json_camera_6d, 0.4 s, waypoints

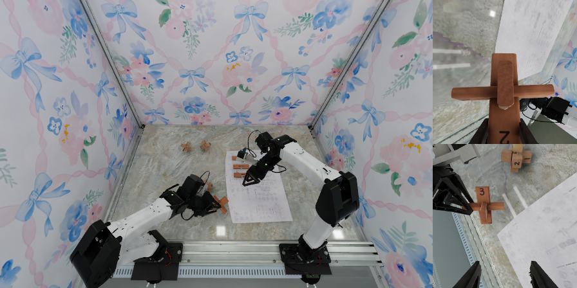R 133 163 788, -58 68 44, 44 -20 88, 49. L 0 278 785, 73 38 56, 64 -66 -40, 27. Camera 879, 1 -63 -78
{"right": {"position": [0.133, 0.163, 0.788], "rotation": [-0.688, -0.702, 0.185, 0.436, -0.195, 0.879], "gripper": 0.049}, "left": {"position": [0.000, 0.278, 0.785], "rotation": [-0.219, -0.652, 0.726, 0.642, -0.656, -0.395], "gripper": 0.027}}

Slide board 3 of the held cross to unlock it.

{"right": {"position": [0.133, 0.165, 0.786], "rotation": [-0.689, -0.699, 0.192, 0.440, -0.192, 0.877], "gripper": 0.050}, "left": {"position": [0.052, 0.202, 0.784], "rotation": [-0.355, -0.415, 0.837, 0.291, -0.901, -0.323], "gripper": 0.017}}
